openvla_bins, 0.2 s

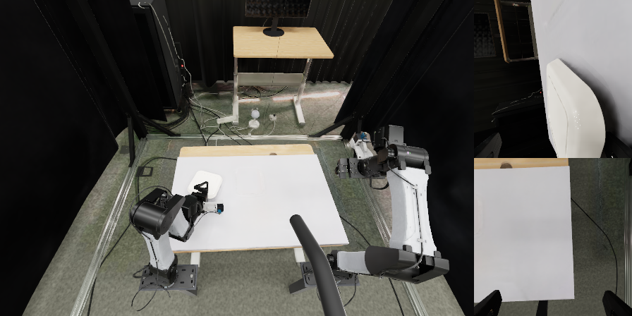R 410 48 724, -1 20 98, 100 1 1, 95. L -148 158 951, 26 -49 83, -12 84 53, 95. Camera 924, 2 -62 -79

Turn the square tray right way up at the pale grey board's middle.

128 128 128 128 128 128 255 129 126 131 128 128 128 255
